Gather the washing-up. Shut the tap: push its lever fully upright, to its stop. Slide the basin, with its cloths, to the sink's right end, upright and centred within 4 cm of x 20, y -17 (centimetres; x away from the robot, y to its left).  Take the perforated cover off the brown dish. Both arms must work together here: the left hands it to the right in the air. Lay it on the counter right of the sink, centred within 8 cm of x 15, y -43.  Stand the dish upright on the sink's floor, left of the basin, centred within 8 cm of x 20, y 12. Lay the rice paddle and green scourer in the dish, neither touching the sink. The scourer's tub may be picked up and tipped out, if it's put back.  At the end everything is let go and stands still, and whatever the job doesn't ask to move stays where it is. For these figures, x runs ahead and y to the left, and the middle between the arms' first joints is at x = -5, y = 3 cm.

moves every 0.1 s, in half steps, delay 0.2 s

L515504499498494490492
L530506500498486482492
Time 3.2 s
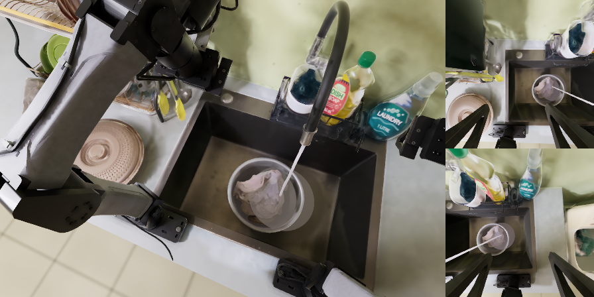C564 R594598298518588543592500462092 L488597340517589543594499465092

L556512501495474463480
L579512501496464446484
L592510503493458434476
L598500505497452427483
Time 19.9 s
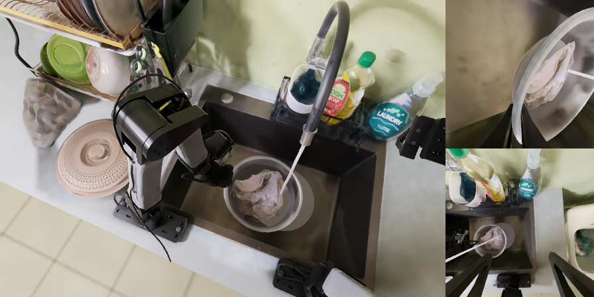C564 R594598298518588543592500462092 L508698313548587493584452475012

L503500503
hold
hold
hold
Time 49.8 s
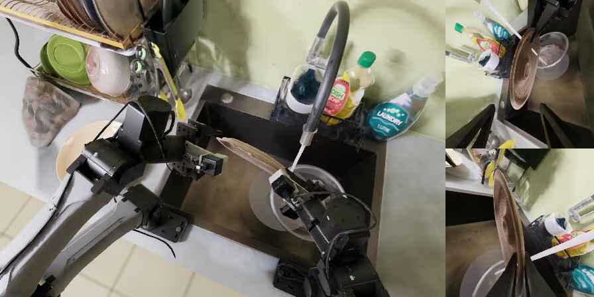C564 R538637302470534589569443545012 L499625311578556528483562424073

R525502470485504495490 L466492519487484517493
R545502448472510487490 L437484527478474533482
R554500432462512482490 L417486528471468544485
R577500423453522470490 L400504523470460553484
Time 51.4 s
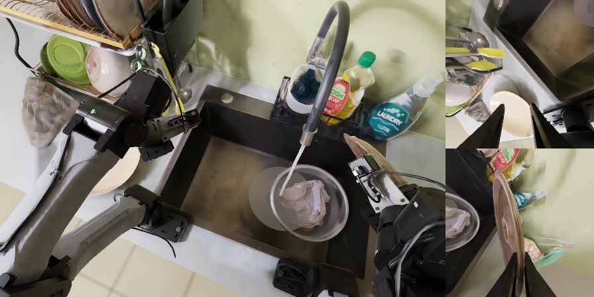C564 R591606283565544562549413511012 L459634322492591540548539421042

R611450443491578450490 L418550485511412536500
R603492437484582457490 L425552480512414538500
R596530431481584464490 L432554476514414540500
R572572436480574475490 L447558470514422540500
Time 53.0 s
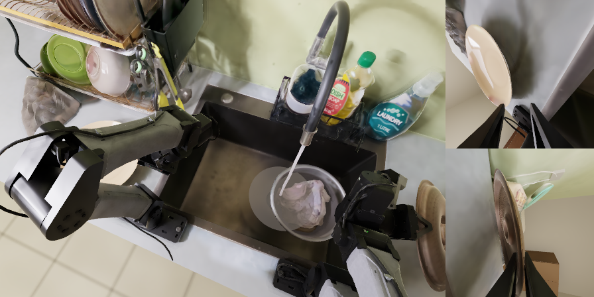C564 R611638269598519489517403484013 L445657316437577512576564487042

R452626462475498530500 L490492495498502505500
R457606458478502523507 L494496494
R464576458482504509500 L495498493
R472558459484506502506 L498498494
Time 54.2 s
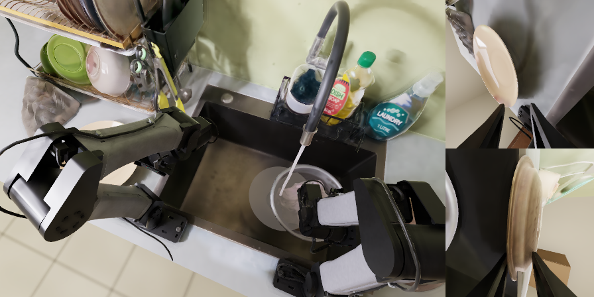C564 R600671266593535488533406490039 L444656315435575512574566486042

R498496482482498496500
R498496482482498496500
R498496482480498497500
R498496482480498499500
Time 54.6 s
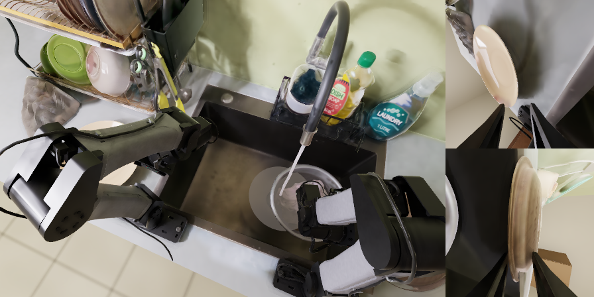C564 R600671267594533488532406487039 L444656315435575513573566485042

R498496482480498499500
R500496481481498500500
R500494481483500500500
R500494483485500501500
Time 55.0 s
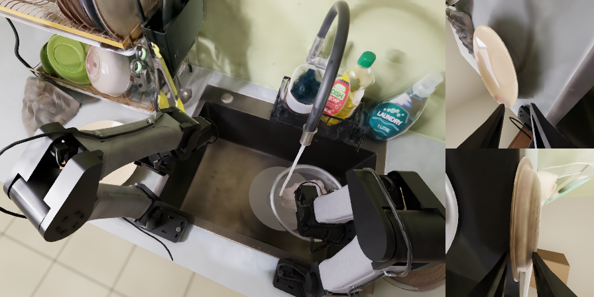C564 R600672266594532488532406491039 L444656315435575512574566485042

R501494485489500500500
R501494491493500498500
R502496495
R501496497
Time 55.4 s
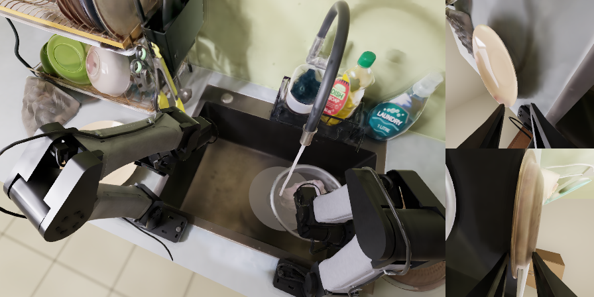C564 R600671264594532486532405496039 L444656315435575512574566485042

hold
hold
hold
hold
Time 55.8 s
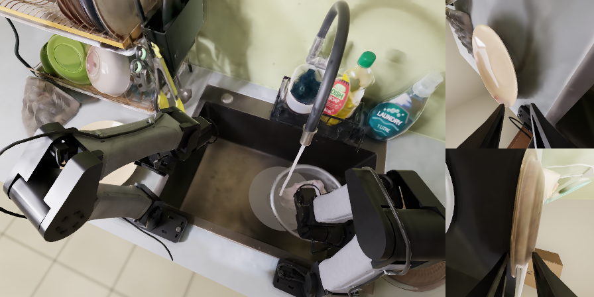C564 R600671264594532486532405497039 L444656315435575512574566485042

hold
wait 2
R488494502 L489514506
R474488505 L476528509
R450478509503498501500 L463546515
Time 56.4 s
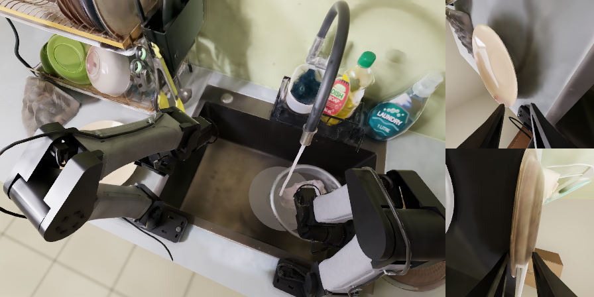C564 R599671264594532486532405496039 L444656315435575512574566485042

R436470504502500506500 L456554526
R449454495508500516506 L466546536509506501500
R471440485513500525506 L476536540511508500500
R489430487520498533508 L490520542513510502460
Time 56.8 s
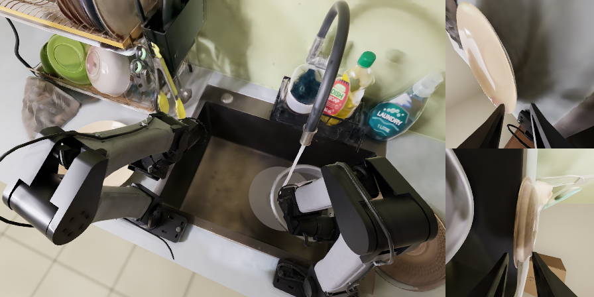C564 R590667271594533497533406494041 L436664313435576505574565484042

R494432496517490536505 L495510534513508502460
R499434498508484540510 L499490528511506502481
R501436504503480544508 L509484520510500492491
R499426520507478555513 L510462522510500492491
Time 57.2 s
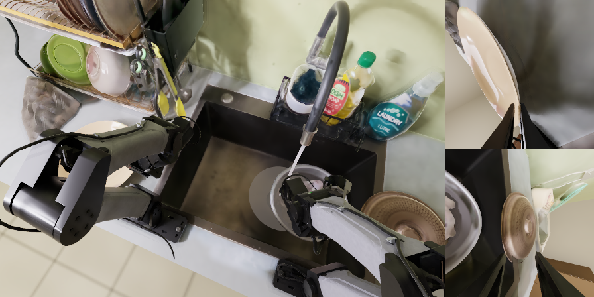C564 R589654273587548508548417472052 L434664316433573509571568482010

R493414539512476564509 L510442522510500492491
R490410550517474570514 L511446519508498493491
R484414557521472575509 L509456514505498496492
R480416562526470578514 L500472506
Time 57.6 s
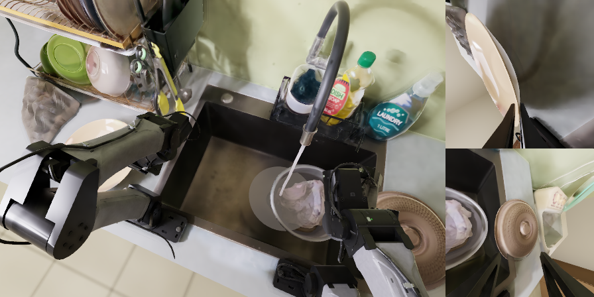C564 R593636275569570517570441459071 L435658317436576512574565484009

R474412569531468580509 L496478506
R469418573533468575512 L495480508502500506493
R464424572535470573507 L495480510504500505493
R460442561531470557506 L495480510504500505493
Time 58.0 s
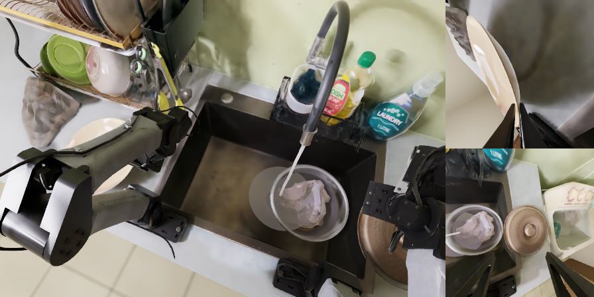C564 R595622280542587527584474453088 L436657317437577511575564483008

R463450552530474542500 L493482511505500507493
R466466540525476527500 L493486509505500507493
R474474533521480516500 L492490507505500507493
R484478531518482508500 L491492505505500507493
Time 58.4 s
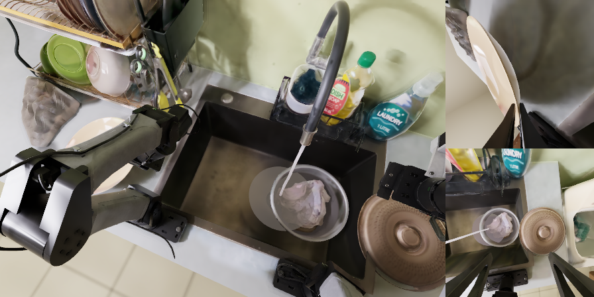C564 R593617284523591534589494455091 L436656318438577511576563483008

R489478529518484502500 L491492505505500507493
R496476529519486500500 L493494505504500505493
R498476530518488498500 L495496504
R499476528516490498500
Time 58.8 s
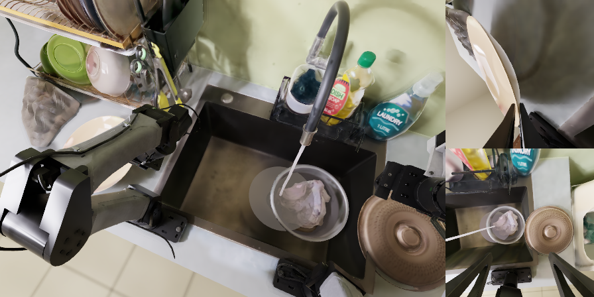C564 R591618284517592535591499458091 L435655318436576512574566484008

R503478525514492497500
R505484519511494496500
R505492515508498497500
R505496509
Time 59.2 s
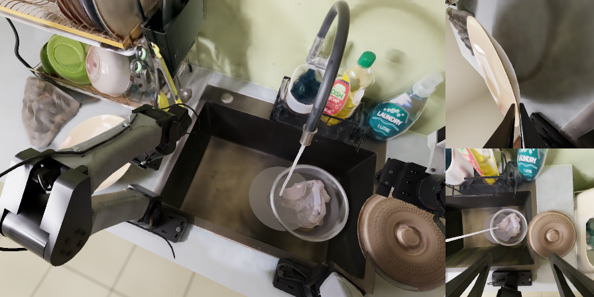C564 R590615287516590540593501462091 L435655318435575512573566484008

R503498503
hold
hold
hold
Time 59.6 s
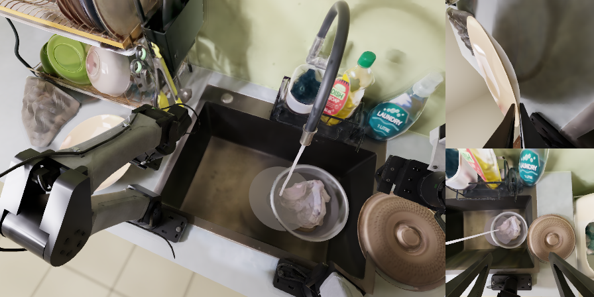C564 R591614288517589542593501463091 L435655318435575512573566484008

hold
L495476498511492496493
L488450491523486492493
L487414488541474483493
L488392483551466477493
L505400490551460471493
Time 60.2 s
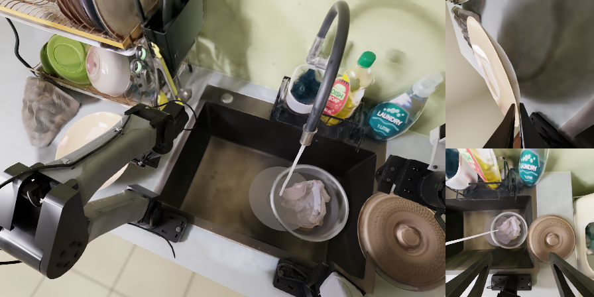C564 R591614288517589543593501463091 L434648319438577519578563497008

L525418497548458463493
L548444510543456455493
L567458520546458445493
L592466526545462435493
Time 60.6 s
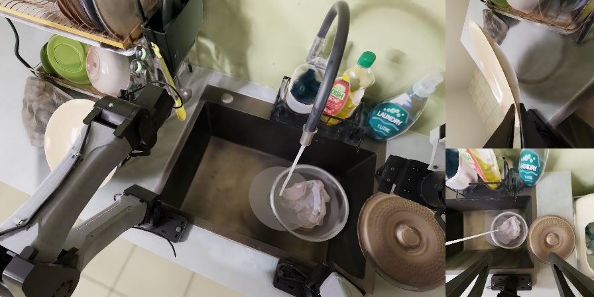C564 R591614288517589543593501463091 L435631319445578531583546531008

L612466528544466429493
L646472505529486426493
L670478483512506428493
L677496455490532444493
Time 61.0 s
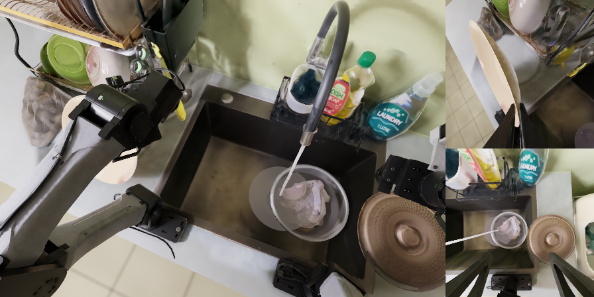C564 R591614288517589543593501463091 L452622322469582548588505547008

L666510436477546459493
L646524428472558482493
L634530428474566499493
L619534436481572511493
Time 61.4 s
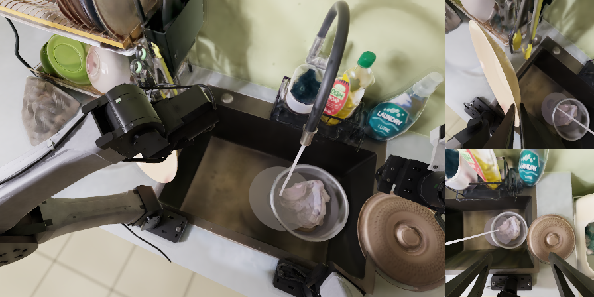C564 R591614288517589543593501463091 L476622314496588548598493520008

L613534442485574518493
L607538449491578522493
L604536452494582525493
L600542458497584527493
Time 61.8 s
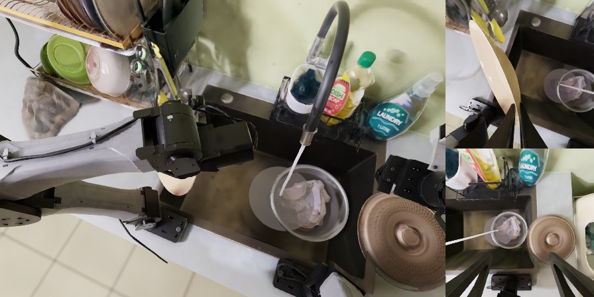C564 R591614288517589543593501463091 L490627307499589545598509485008

L595546462499586528493
L591554469501588527493
L586564473504592528493
L581578482506594530493
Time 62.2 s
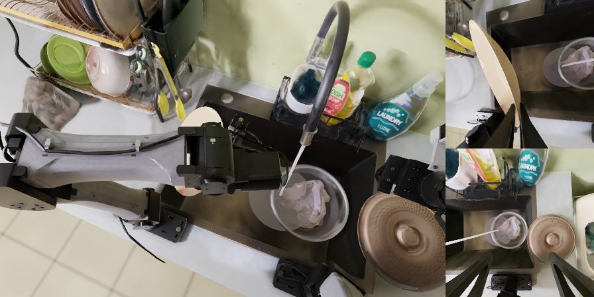C564 R591614288517589543593501462091 L500631302503589545586521453008

L577588485506596528493
L578596491504598524493
L581600494505600519493
L580610499502602518493
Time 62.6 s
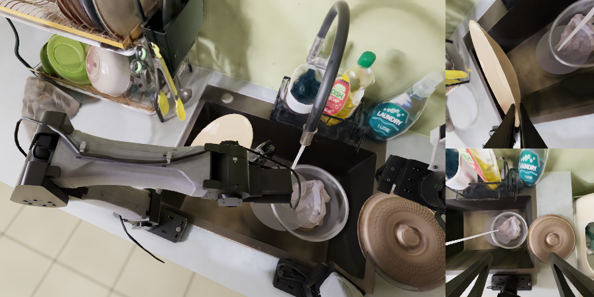C564 R591614288517589543593501462091 L508643301506589546554535424008

L579616501501600515493
L568630505499594515493
L559640504499590515493
L534636507498566513493
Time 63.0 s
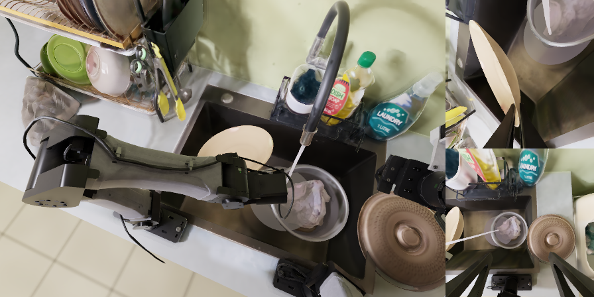C564 R591614288517589543593501462091 L511663304510589544506544410008

L513624508499544509493
L503608508501522502493
L496600508501508497493
L501592508502502493493
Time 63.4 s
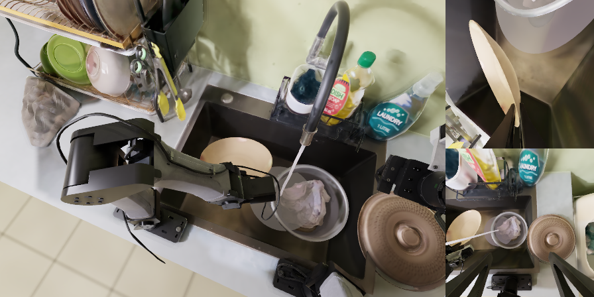C564 R591614288517589543593501462091 L507680307504590543484543411008

L505586509501500491493
L517580507500502487504
L525578504497502486500
L526572497495504485514
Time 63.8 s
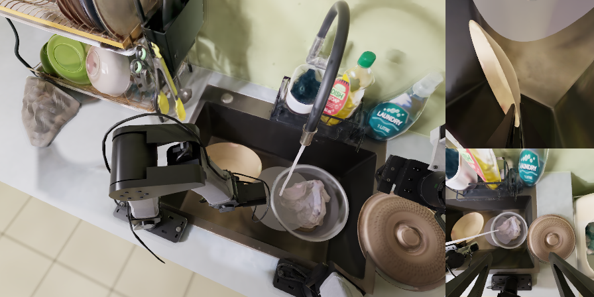C564 R591614288517589543593501462091 L503693308499590544483544412008

L523568492493504486505
L520570484486504486505
L514576480481504490500
L515580476477504489506
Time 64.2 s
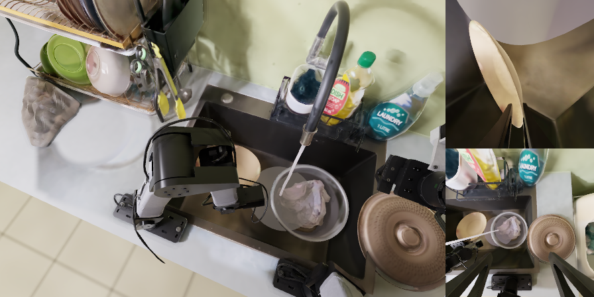C564 R591614288517589543593501462091 L504704310499589545484545412016

L518582472473506491500
L521574471473506489504
L523564468473506489500
L523546468476506487500
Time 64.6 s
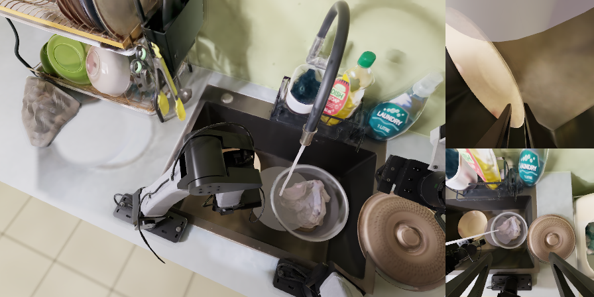C564 R591614288517589543593501462091 L503713309497591542484541410021

L521534469479508489500
L515524471481508490500
L511524473481508490500
L509524471480506492500
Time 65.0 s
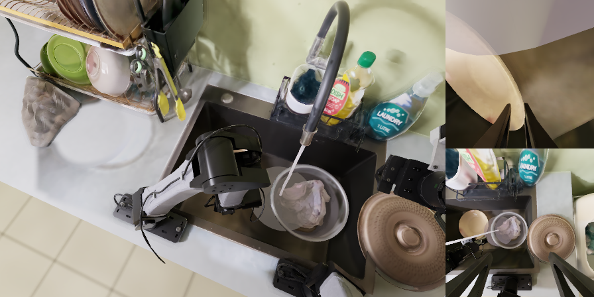C564 R591614288517589542593501462091 L504715309499592540485540409022

L507524472480506492500
L503520473483506495500
L503514478485504495500
L499510479487504498500
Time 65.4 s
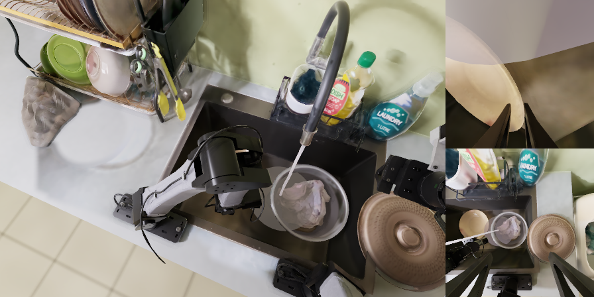C564 R591615288517589542593501462091 L506717308502593538485538409022

L496508482489502500500
L493506488492502501500
L493506488494500502500
L493506488494500502500
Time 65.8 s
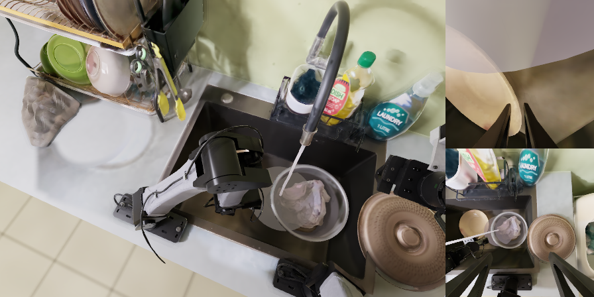C564 R591615288517589542593501462091 L506717307504593536484536408022

L494506489494500502500
L494504489
L495504491
L495504491
L495504493
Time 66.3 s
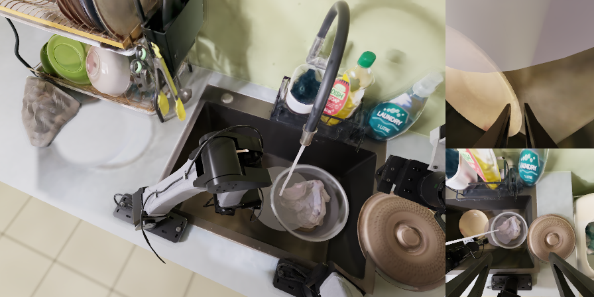C564 R591615288517589542593501462091 L506717307505593535484536408022

L495504493
L494502496
L494480494
L494456494499502503500
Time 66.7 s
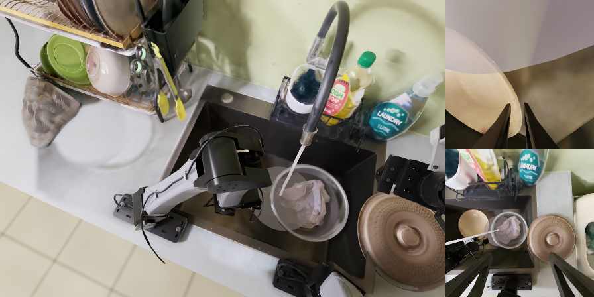C564 R590615288516589542593501462091 L506718307505594534484534407023

L496418495500502500511
L499384496504500499511
L500358513514488493509
L505346526521474488500
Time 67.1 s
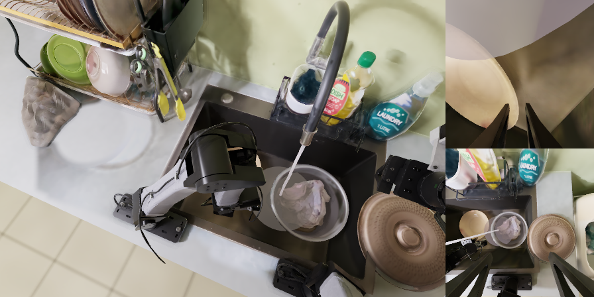C564 R590615288516589542593501462091 L504711303504596528483528406033

L491340539526456484500
L477338549529442485500
L474332565536432481500
L482326579542426476500
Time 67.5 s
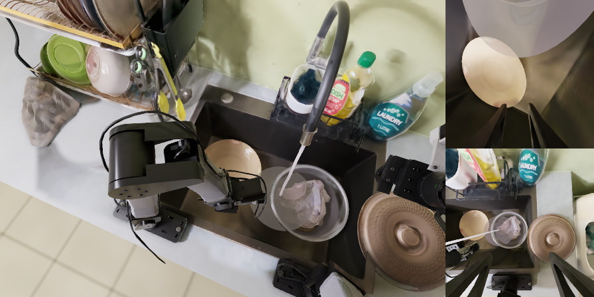C564 R590615288516589542593501462091 L506689303511595530500530405036

L480324592549424470500
L478324604554424466500
L474324616559426462500
L478322621561430457500
